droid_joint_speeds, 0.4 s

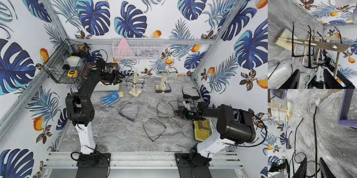R joints -22 102 40 -17 -57 -1, 310 -279 35, 42 74 -53, -3 -57 -82, 25. L joints -3 119 111 -47 52 -35, 494 145 233, 31 -80 -51, 8 -51 86, 47. Camera -53 61 794, 62 0 -78, 0 -100 0

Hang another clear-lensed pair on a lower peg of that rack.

[-0.01, 0.01, 0.02, -0.03, -0.01, -0.04, 0.73, 0.00, 0.00, 0.00, 0.00, 0.00, 0.00, 0.49]
